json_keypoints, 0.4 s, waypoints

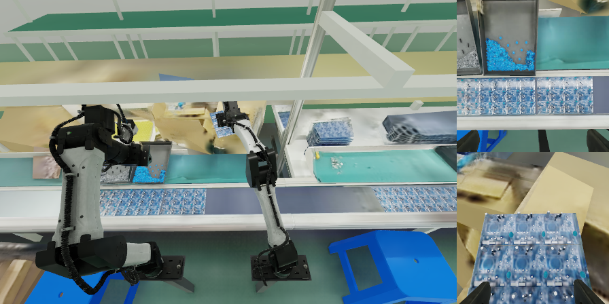R 662 -30 157, 80 23 -56, 29 -96 3, 73. L 272 271 294, 46 1 -89, -1 -100 -1, 94. Camera -129 -59 793, 65 2 -76, 0 -100 -2
{"right": {"points": [566.7, -57.8, 224.3, 648.8, 13.9, 156.0, 676.0, -74.5, 158.7]}, "left": {"points": [217.0, 270.6, 400.2, 271.8, 214.3, 293.1, 272.8, 328.2, 294.3]}}

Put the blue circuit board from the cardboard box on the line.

{"right": {"points": [569.9, -65.8, 214.1, 654.9, 5.7, 149.5, 681.9, -82.3, 153.2]}, "left": {"points": [216.9, 270.6, 400.3, 271.7, 214.2, 293.2, 272.8, 328.2, 294.4]}}
